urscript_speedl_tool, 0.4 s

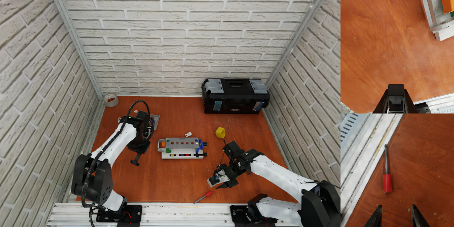R 222 826 236, -52 83 -20, -42 -4 90, 39. L -147 773 374, -3 100 2, 91 3 -42, 19. Camera 895, 1 78 62, 100 -1 0

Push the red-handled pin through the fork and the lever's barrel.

speedl(in_tool([0.000, -0.001, 0.000, 0.00, 0.00, 0.00]), a=5) # right
rq_move(153) # right
speedl(in_tool([-0.001, 0.000, 0.004, 0.00, -0.01, 0.00]), a=5) # left
rq_move(255) # left
